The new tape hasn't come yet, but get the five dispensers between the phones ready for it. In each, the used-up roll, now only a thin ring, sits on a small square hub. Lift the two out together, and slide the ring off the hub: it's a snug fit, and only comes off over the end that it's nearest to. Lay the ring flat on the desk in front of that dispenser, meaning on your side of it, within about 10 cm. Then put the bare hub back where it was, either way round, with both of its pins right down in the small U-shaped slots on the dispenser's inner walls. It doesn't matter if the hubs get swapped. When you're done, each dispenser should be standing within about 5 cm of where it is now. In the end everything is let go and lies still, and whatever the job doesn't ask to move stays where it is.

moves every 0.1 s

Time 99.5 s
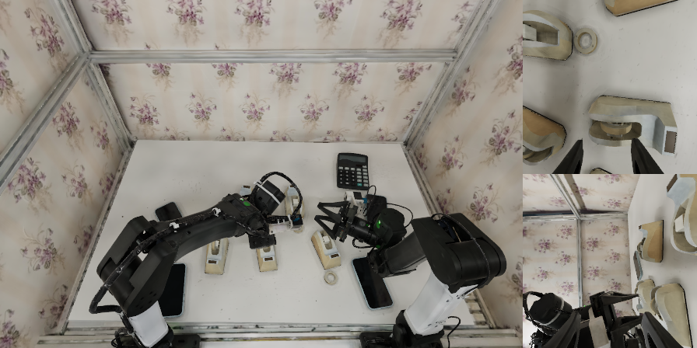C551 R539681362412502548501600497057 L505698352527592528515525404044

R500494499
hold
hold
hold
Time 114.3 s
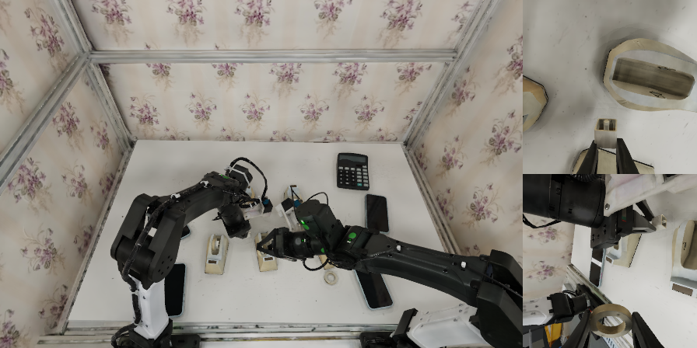C551 R499680330426564520567571521036 L486709358523597501538493408017

R524571479504507435490 L490533520509486502490
R530572484505507439490 L490528516507491503490
R535570492505507448490 L489518513506494503490
R534565497505506456490 L488512510505496503490
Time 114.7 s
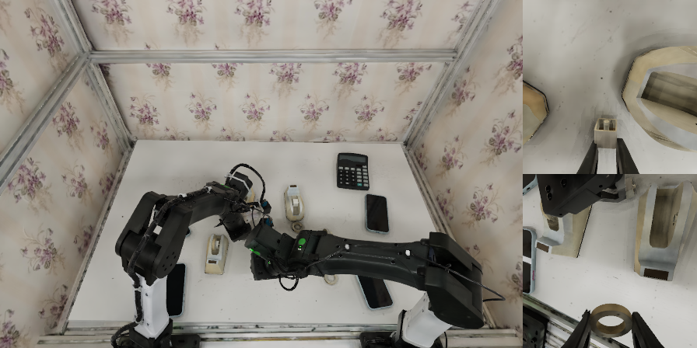C551 R499699325468591526594526523036 L487716361524597508545496411017

R532556499504506466490 L486508507504496503490
R527547500503505474490 L486507505502497504490
R522531498502504482490 L485507503502497505490
R518520498500504488490 L485507503501498505490
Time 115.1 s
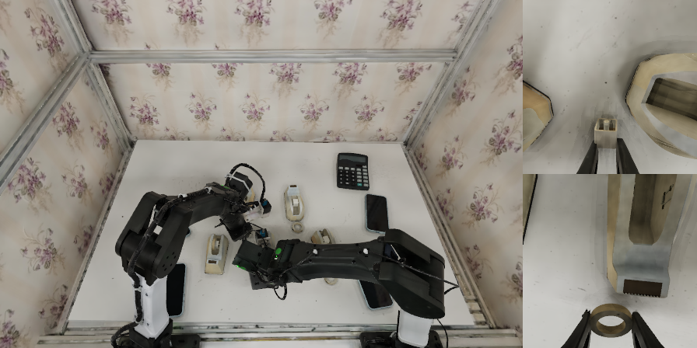C551 R502711326487595530597506523036 L487716361524597509545497411017

R517512497499504491490 L485507503501498505490
R516510496499504492490 L486507501501498504490
R516511496498503492490 L487507501501498504490
R516511495498503492490 L488507501501498504490
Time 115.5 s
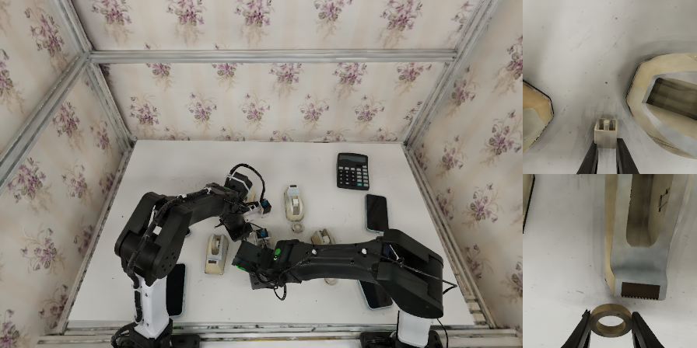C551 R502711326488594531597505522036 L487716362525596510545498411017

R515511495498503492490 L488506501500498504490
R515511495498503492490 L488506501500498504490
R514510495498502493490 L488506501500498504490
R511506495498502495490 L488506501500498504490
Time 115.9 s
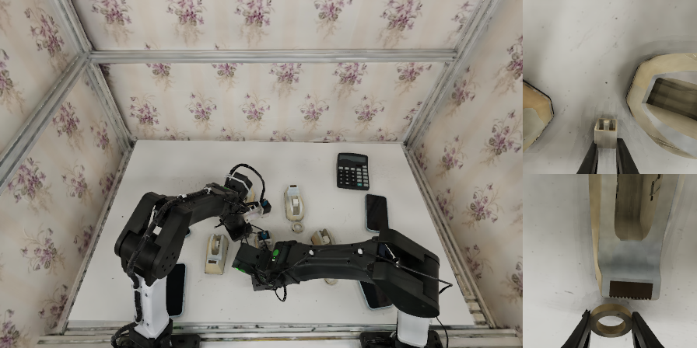C551 R505713326493595530598500520036 L487716362525596510545498411017

R507503497499501497490 L488506501500499504490
R505502498 L488506501500498504490
R503502499 L488506501500498504490
R501502499 L488506501500498504490
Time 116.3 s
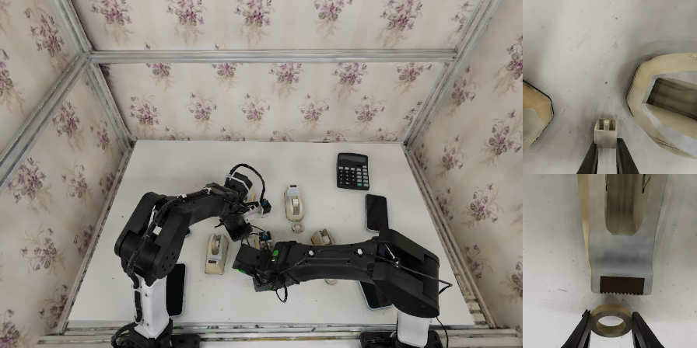C551 R506713325495595530598499519036 L487716362525596510545498411017

R501502499 L488506501500498504490
R501502499 L488506501500498504490
R501502500 L488506501500498504490
R501502500 L488506501500498504490
L488506501500498504490
L488506501500498504490
L488506501500498504490
L488506501500498504490
L488506501500499504490
L488506501500498504490
L488506501500498504490
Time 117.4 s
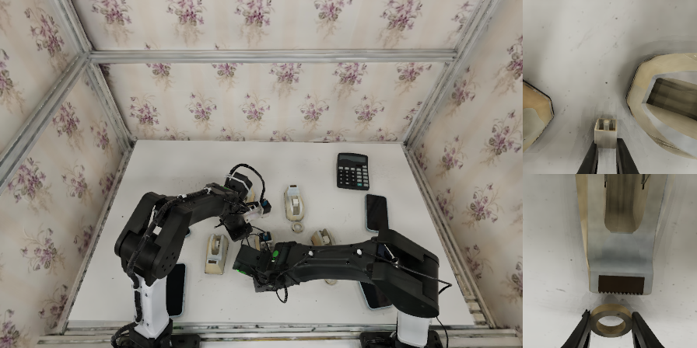C551 R506714325496595530598498519036 L487716362525596510545498411017

R500502500500500500508 L488506501500498504521
R500505500 L488506501500499504521
R500510500 L491505501500499504515
R499514500 L501499502
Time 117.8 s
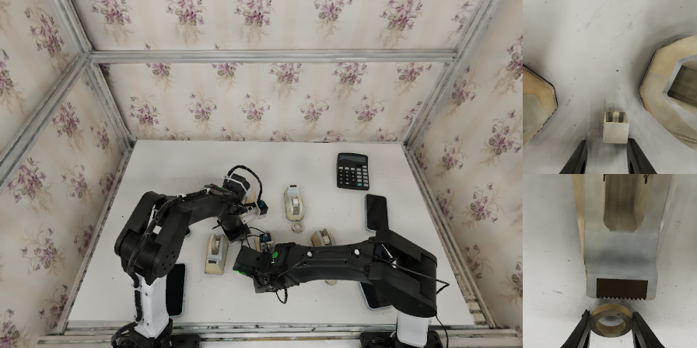C551 R506716325496595530598498519037 L484718362520597511547500412037

R499514501 L508496502
R498512501 L512494502
R497509501500500501514 L515493503
R498508500500500501513 L518492503
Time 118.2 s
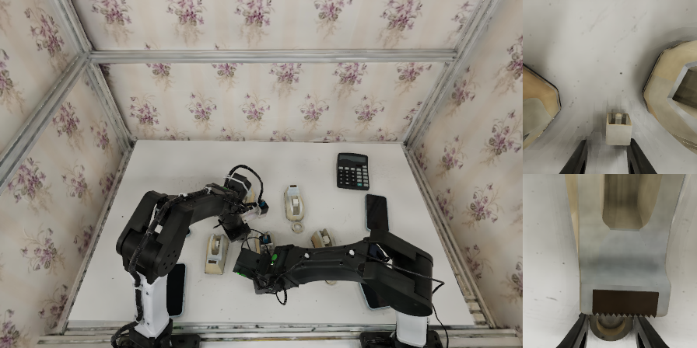C551 R506718325496595530598498519041 L484718363519598511548501412037

R499506500500500501508 L517491502
R499505499 L515491502
R501505498 L511491501
R502505497 L510491502
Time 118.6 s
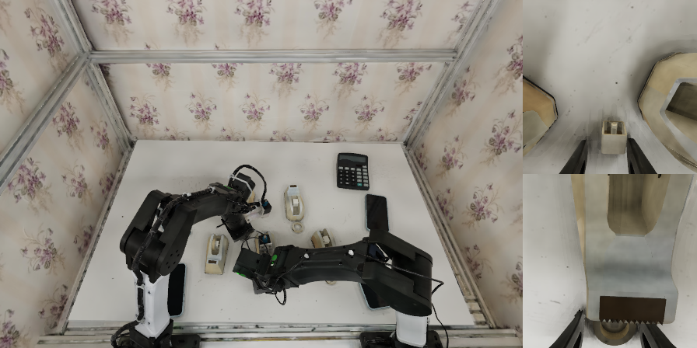C551 R505718326494595531598499519049 L486718363518598511548501412037

R502505497 L510491501
R503504497 L510491502
R503504497 L510491502
R503504497 L509492501
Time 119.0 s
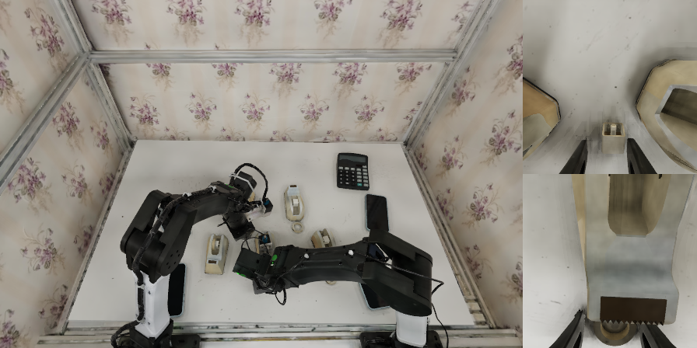C551 R505718326494595532598500519049 L487717364519598511547501412037

R503504497 L506495499
R503504497 L503498498
R503504497 L502498499
R503504497 L502498500
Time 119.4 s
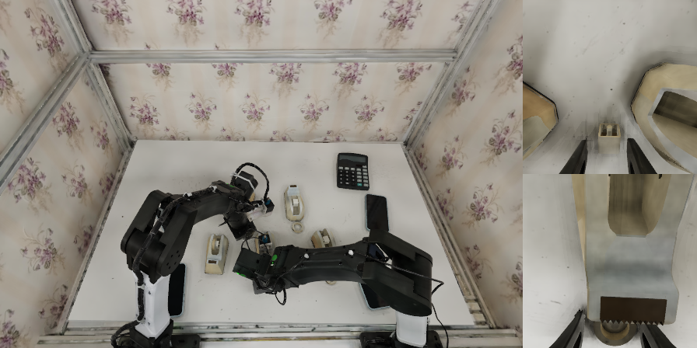C551 R505718326494595532598500519049 L488716363519598510547500412037

R503504497 L502498501
R503504497 L501498501
R503504497
R503504497
R503504497
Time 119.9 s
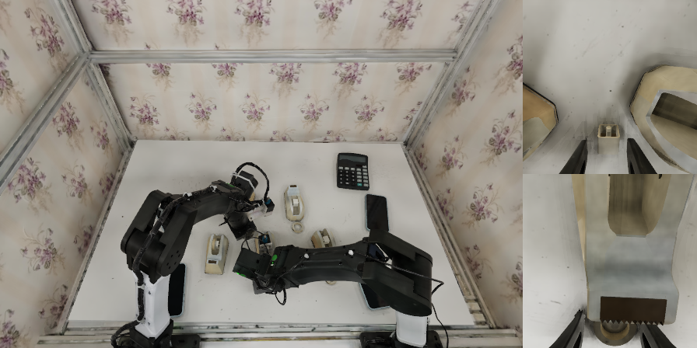C551 R505718326494595532598500519049 L489716363520597510547500412037

R503504497 L500499501500501500475
R503504497 L500499501500501500475
R503504497 L500499501500501500487
R503504497 L499501500500500500495
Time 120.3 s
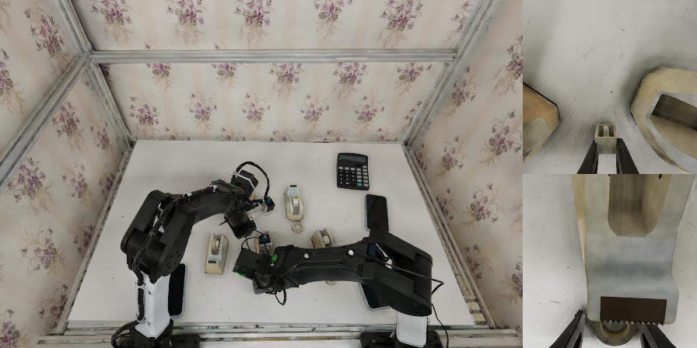C551 R505718326494595532598500519049 L489716363520597511547500412017

R503504497 L499501499500500500495
R503504497 L499501499500500500495
R503504497 L499501499500501500505
R503504497
R503503497498500499508 L499498499
R503501497498500500508 L500495499
R502490497499502505505 L500481499501502500500
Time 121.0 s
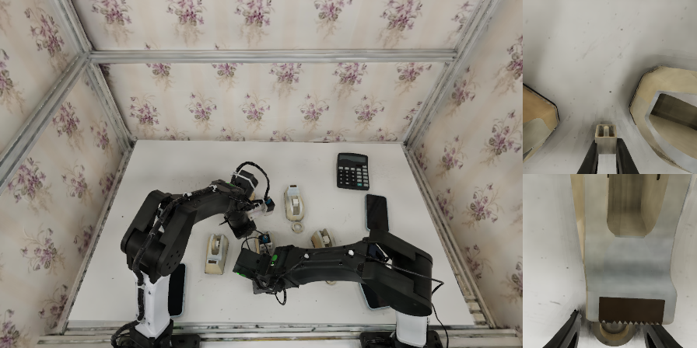C551 R505718326494595532598500519056 L489716363520597510546499411017

R501479497500504509500 L500468500501504500500
R500459497502508517500 L504450499503507499500
R496439498504511525500 L507437497504510498500
R489426501508514534500 L517442486505515497500
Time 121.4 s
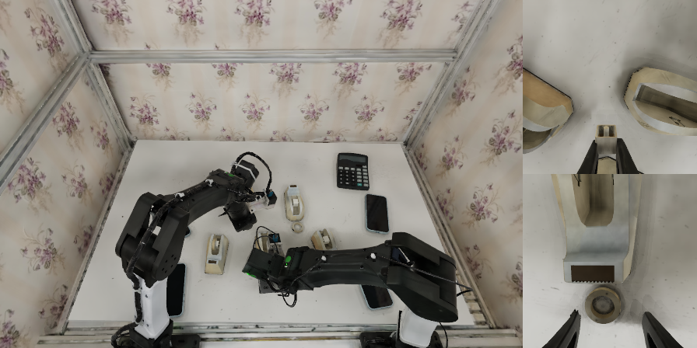C551 R509711324486593535599510512057 L490703364522597511541501409017

R483423503510516540500 L526455474505520497500
R480436503511518544500 L531481465503522498500
R478447504512521547500 L532498465502522499500
R475454506514523552500 L521508476501515500500
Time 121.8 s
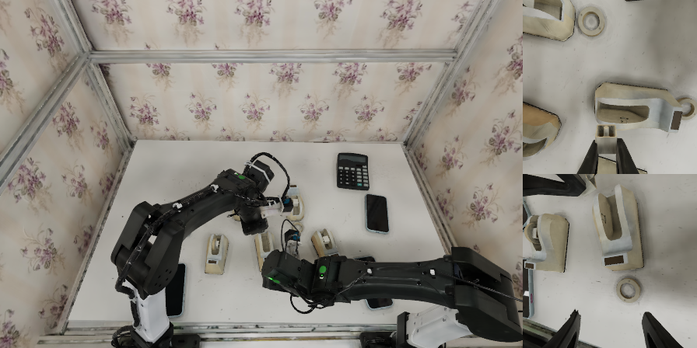C551 R507699323464582545592540502057 L500697356526596509522504403017

R470453508515525558500 L512513484500509501500
R467447511517527563500 L506509494500504500500
R465438513518528567500 L503508499
R466434514517528568500 L501507500
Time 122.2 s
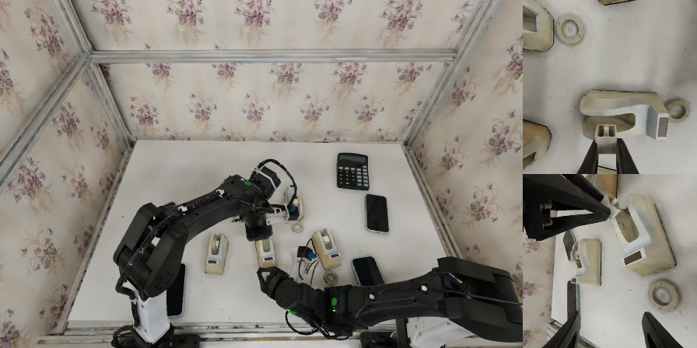C551 R501697322445550567562578493057 L503699352526596508515504401017

R471434513516527567500 L500508499
R479436512513523559500 L499508498
R485436510511520553500 L499508498
R493442508508515542500 L499508498
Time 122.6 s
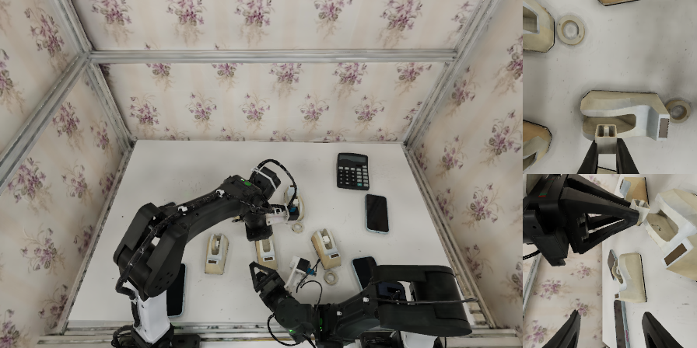C551 R495692324445517582525597497057 L503699352526596508515504401017

R496450506505510532500 L499507498
R497458504503506523500 L499506499
R496466502502503516500 L499504500
R494474501502502512500 L500503500
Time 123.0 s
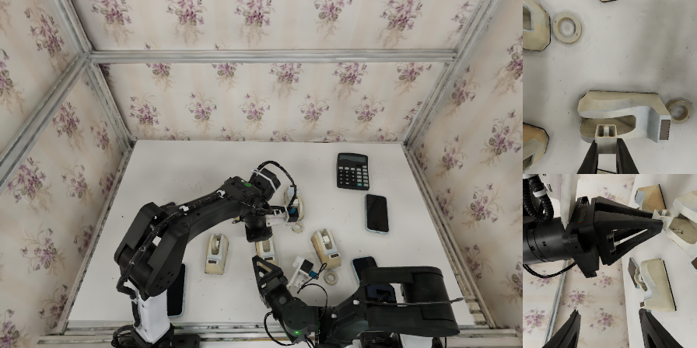C551 R496685325448506585509600498057 L503700352526596507514503401017

R494477500502501509500
R494481500501500507500
R496488499501500504500
R498493500
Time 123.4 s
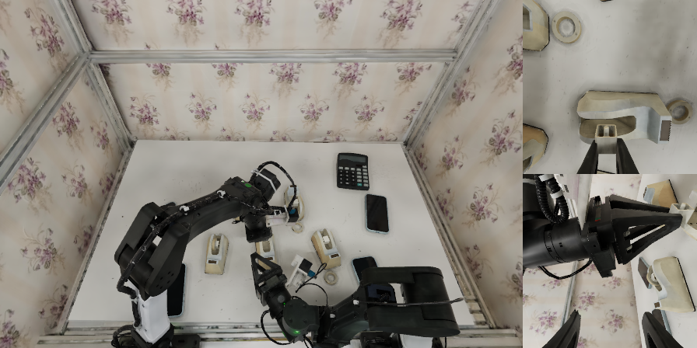C551 R494681325449502586502600499057 L503701352526596507514503401017

R499495500
R499496500
R500498500
R500498500
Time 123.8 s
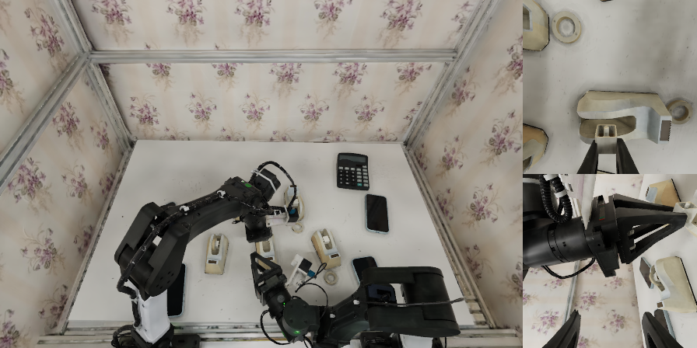C551 R494680325449501586502600500057 L503701352526596507514503401017

hold
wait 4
L500501499
L499502499499500501500
L499507499498500502500
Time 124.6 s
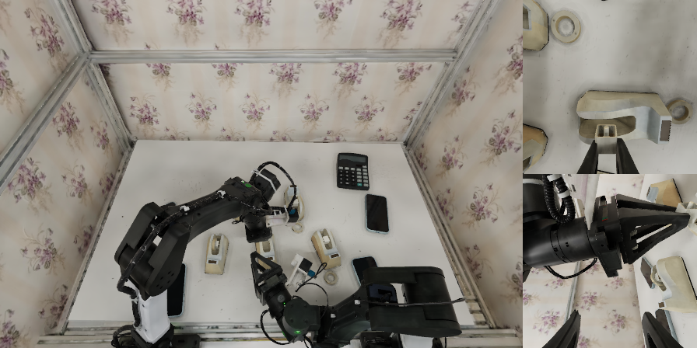C551 R494680325449501586501600500057 L503701352526596507514503401017

L498510499497500502500
L498512498497500503500
L498512498497500503500
L499512498497500503500
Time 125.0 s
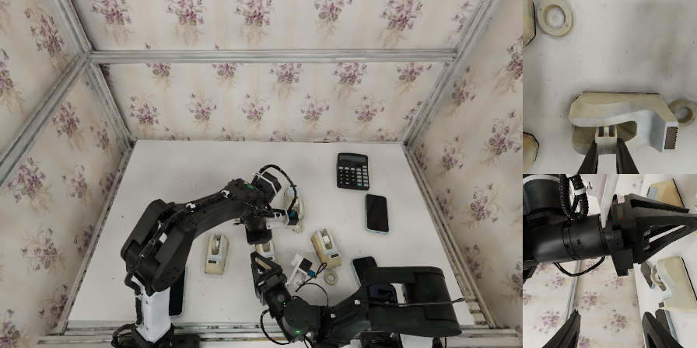C551 R494680325449501586501600500057 L503705351523597503514500401017

L498513499497500503500
L498509500
L498505500
L498504500
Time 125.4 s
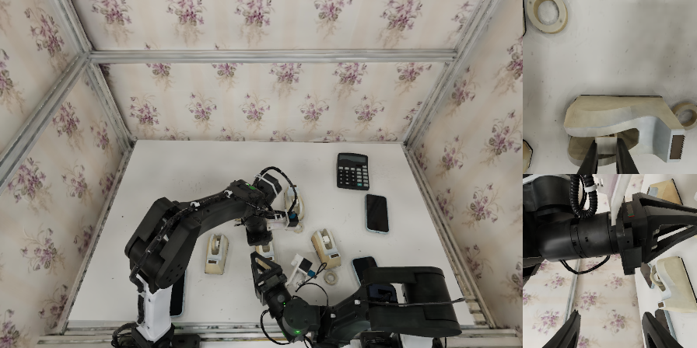C551 R494680325449501586502600500057 L503707351523597502514498401017

L498504500
L498504500
L498504500
L498504500
L498504500
L498504500
L498504499
L498503500499499502514
L498503500499499502513
L498501500500499501509
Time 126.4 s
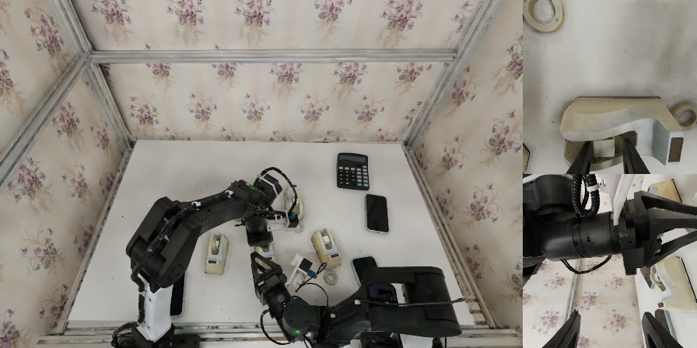C551 R494680325449501586502600500057 L503708351523597501514497401029

L498498501
L499495502502499500500
L499491503503499499500
L500478504506499497500
L501466505509499495500
L502455506512499493500
L503446506514499491500
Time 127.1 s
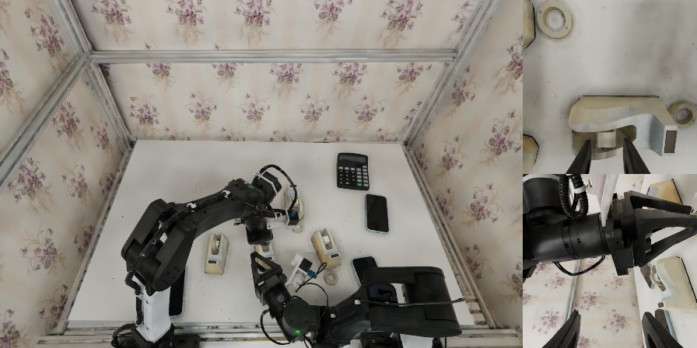C551 R494680325449501586502600500057 L503703351525597505514501401029

L501454505512499492515
L499467503508499495515
L487481501508501500507
L476487499509502503500
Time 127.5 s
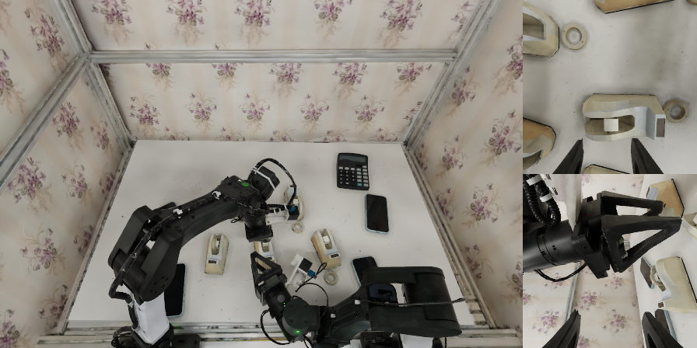C551 R494680325449501586502600500057 L502697351528596510513506401044

L454488498513505508500
L439486502518506511500
L429488504520508513500
L427491505521510515500
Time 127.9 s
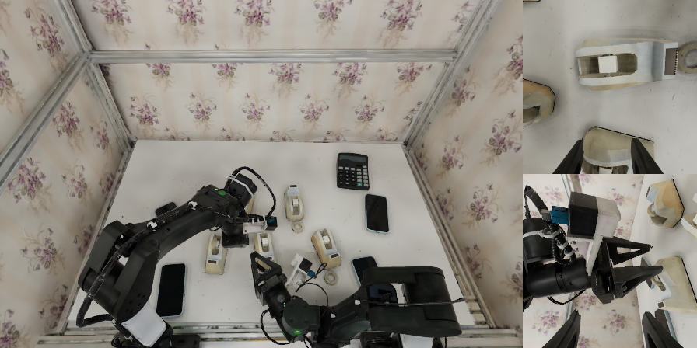C551 R494680325449501586502600500057 L486698349519597516508515401044

L439496507518510514500
L451498508515510513500
L471496510512508508500
L484494510509505505500
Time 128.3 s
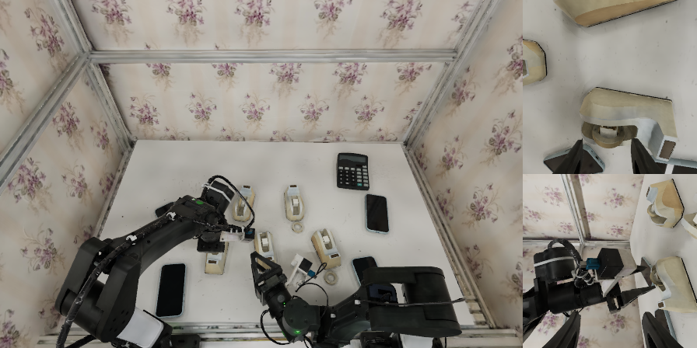C551 R494680325449501586502600500057 L469701348507597524497524403044

L494491509508503502500
L497489508507502500500
L498490507506500499500
L498490506506500499500
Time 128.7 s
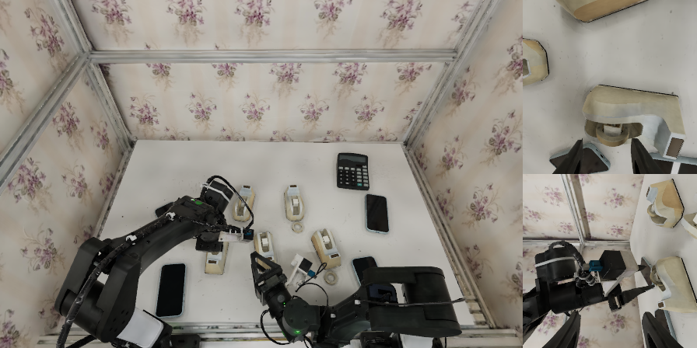C551 R494680325449501586502600500057 L468702349506597525493526404044

L498490505506499499500
L498490505505499499500
L498491504505499499500
L499493504504499499500
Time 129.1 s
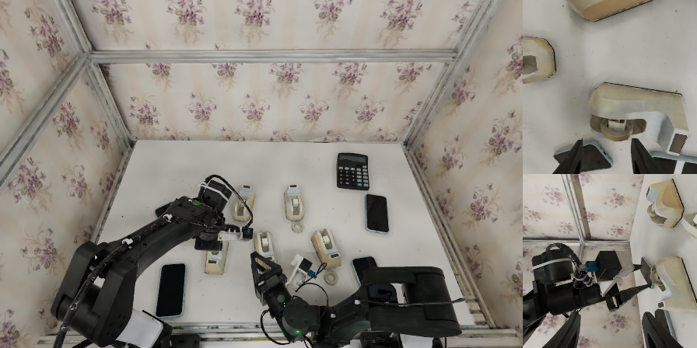C551 R494680325449501586502600500057 L467700350506596529494529405044

L500496503
hold
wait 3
L499501500
L498501501
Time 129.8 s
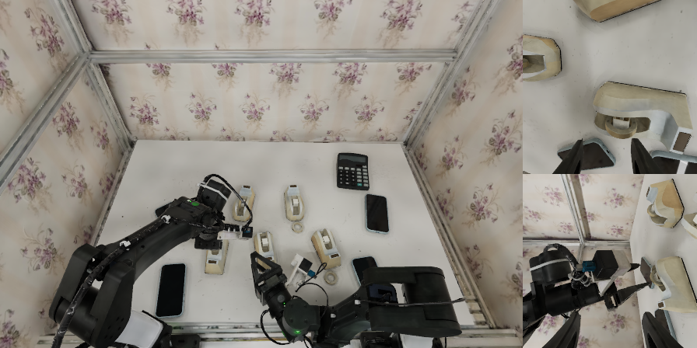C551 R494680325449501586502600500057 L467699351507595531494531405044

L498507500497499501500
L498512499495500502500
L499519497493500503500
L499524495491500504500
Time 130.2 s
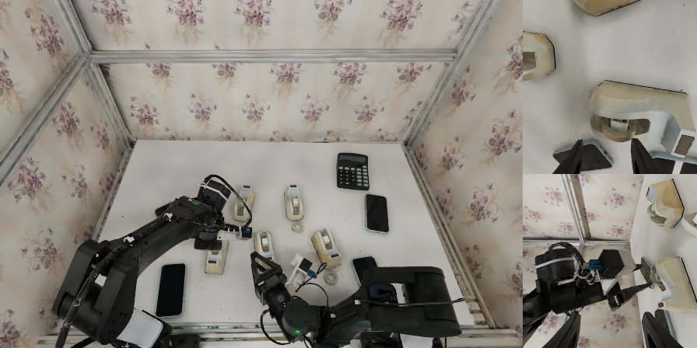C551 R494680325449501586502600500057 L466701351505596528495529404044

L499523495492500504500
L499520495492500503500
L499516496494500503500
L499513496495501502500
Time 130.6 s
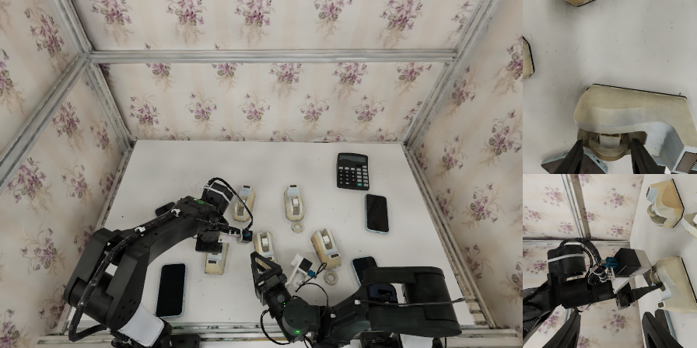C551 R494680325449501586502600500057 L466706350502597522494522403044

L500510497496500502500
L500507497497500501500
L500507497497500501500
L500506497497501501500
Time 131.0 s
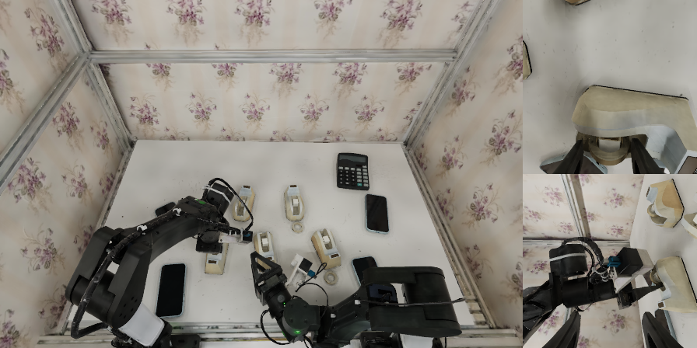C551 R494680325449501586502600500057 L466707350502598521494522403044

L500506496497501501500
L500505496497500501500
L500503497
L500502497
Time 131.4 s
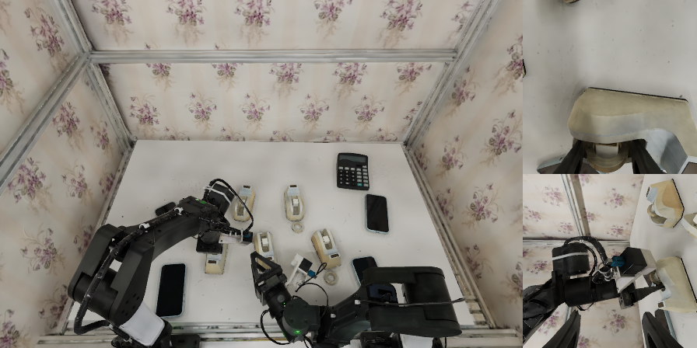C551 R494680325449501586502600500057 L466708349501598520494520402044

L500501498
L500500498
hold
hold
hold
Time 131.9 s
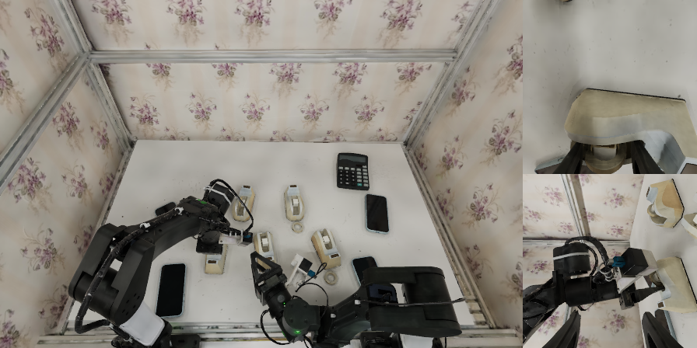C551 R494680325449501586502600500057 L466709349501598519494519402044

hold
hold
hold
hold
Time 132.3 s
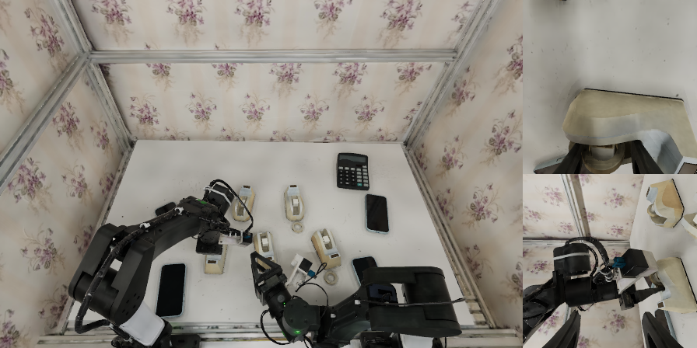C551 R494680325449501586502600500057 L465709349501598518494518402044

hold
L500499501500500500486
L500499501500500500486
L500499501501500500493
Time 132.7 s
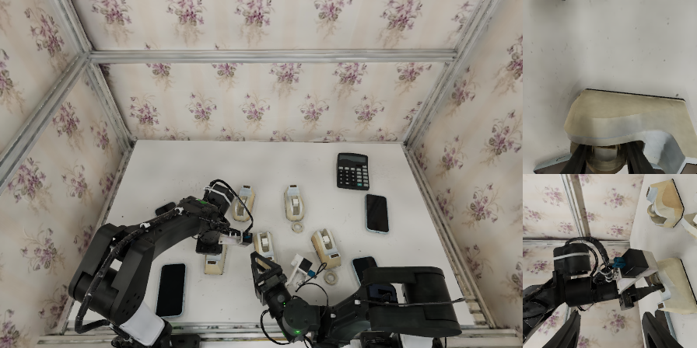C551 R494680325449501586502600500057 L465709349501598518494518402036

L501499501501500500495
L501500501500500500495
L500500501500500500495
L500499502501500500505
hold
L501497502
L501495502502500499500
R502500502 L501486504505500497500
R503500503 L502478505508500496500
R505500504 L503464506512498494500
R506500504 L505454506516497492500
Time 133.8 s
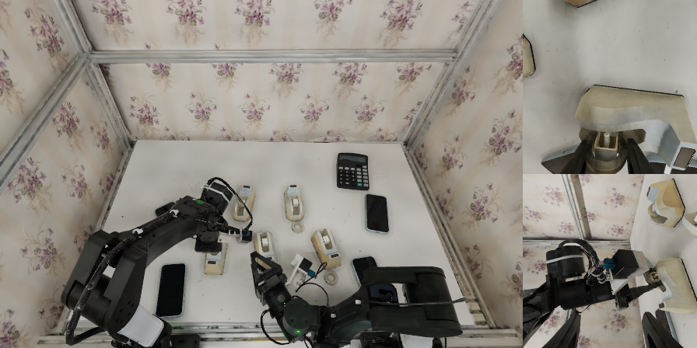C551 R494680325449501586501600500057 L466704349503597524495524403036

R508501506 L508456505513487492500
R509501507 L511463504509479492500
R509501507 L517473503503466492500
R508500507 L519480501498455492500
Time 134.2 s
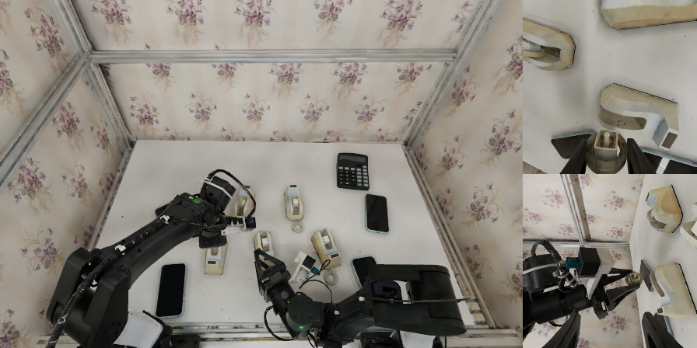C551 R497680327449501586502600500057 L470693350504595532516531406036

R508500507 L519484500495446491500
R508500507 L517488499493441491500
R508500506 L515488496493438491500
R508499506 L515487495493437491500
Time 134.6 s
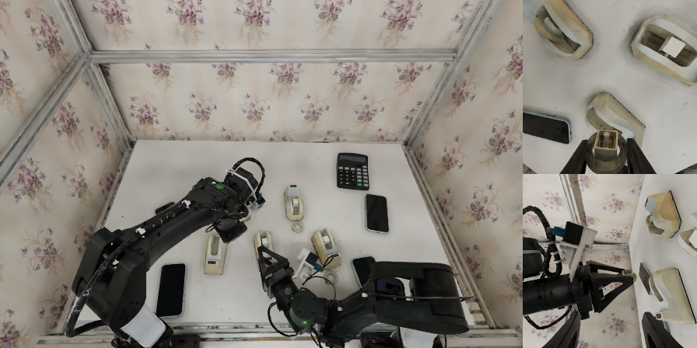C551 R498680329449502586502600499057 L477689351497596526558523422036

R508499506 L516487494493437492500
R508499507 L516488493492437492500
R508499507 L516489491491438492500
R508499506 L517489490490438491500
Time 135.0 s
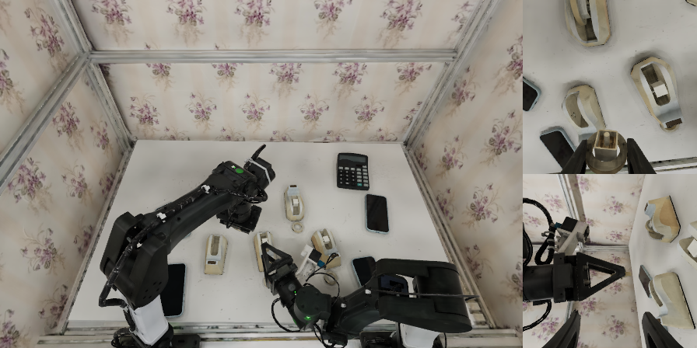C551 R501680331449502586502600499057 L485685352493599515596511474036

R508499506 L518489488490439491500
R507499507 L520489487489439491500
R503499512 L519491485490447492500
R499499516 L518493483490454494500
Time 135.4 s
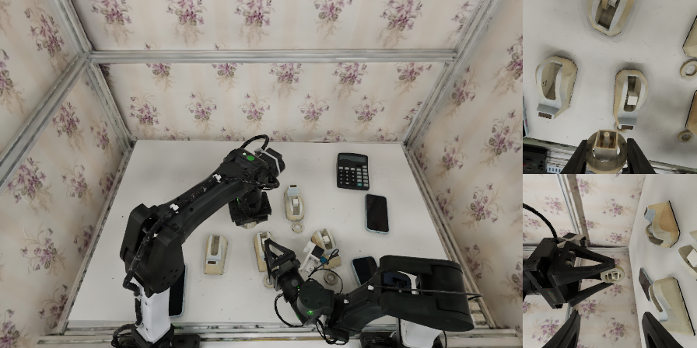C551 R503680334450502586502600499057 L492681351497600505596501529036

R496499516 L514496483492467496500
R492499514 L511498485494477498500
R490500509 L506499488495487499500
R491503506 L504499491496493499500
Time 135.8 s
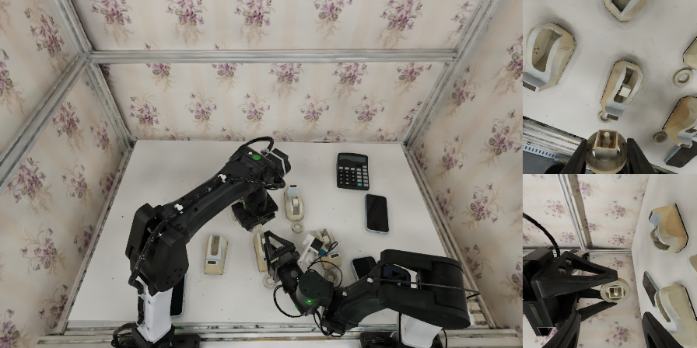C551 R502678338450501586500600499057 L495680348499600501587501549036

R494505503 L502500494497496500500
R495505502 L501500495
R496505502 L501500495
R496505503 L501500496
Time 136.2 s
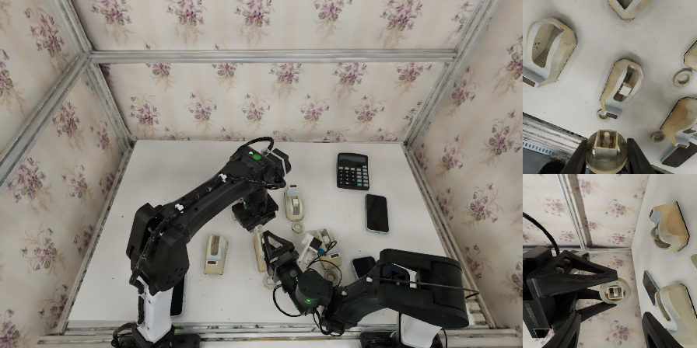C551 R501678339449501586500600499057 L495680348499600499585501552036

R496505503 L501500496
R497504502 L500500497
R499502501
hold
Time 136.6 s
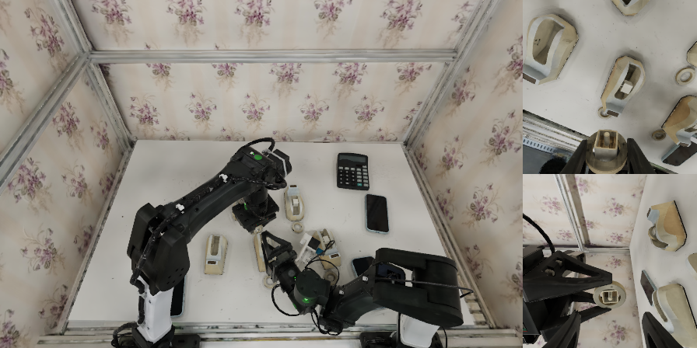C551 R501680339448502586502600499057 L495680347499600498585502552036

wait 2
R501499503
R502499505
R502499507
R501500506
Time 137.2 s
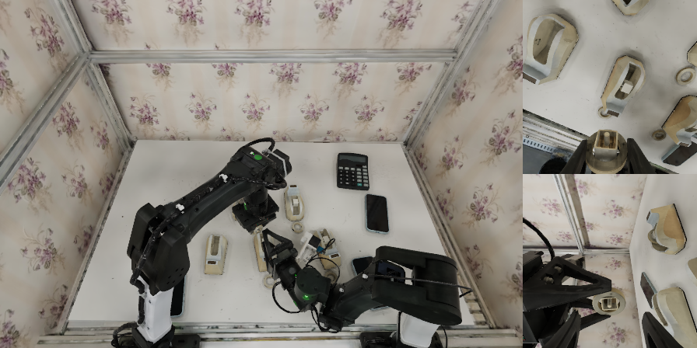C551 R501680341449502586502600499057 L495680347499600498585502552036

R500500503
hold
R499498500
R500497500
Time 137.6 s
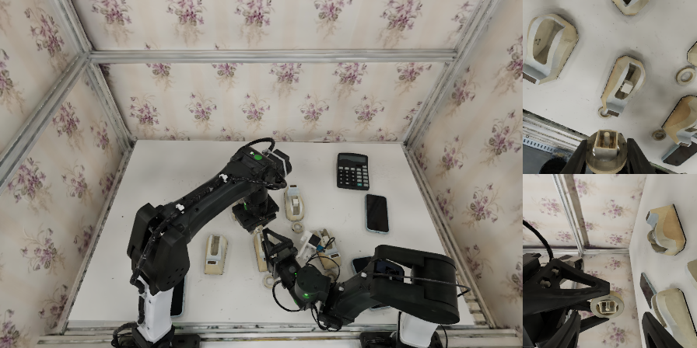C551 R501680342449502586502600499057 L495680347499600498585502552036

R500498500 L501500499
L503500498
L507500494
L510500492
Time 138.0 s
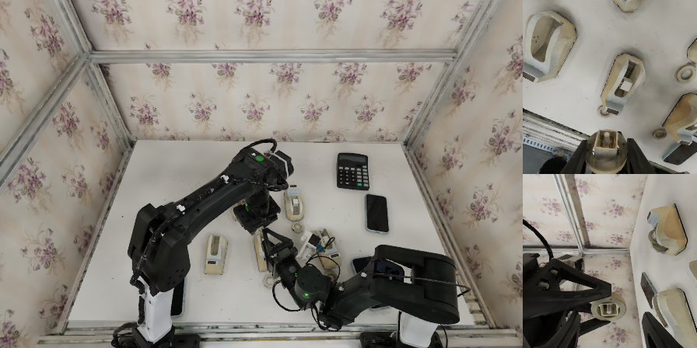C551 R501680342448502586501600499057 L496680346499600498586502551036

L510500491
L509500492
L506500495
L505500496
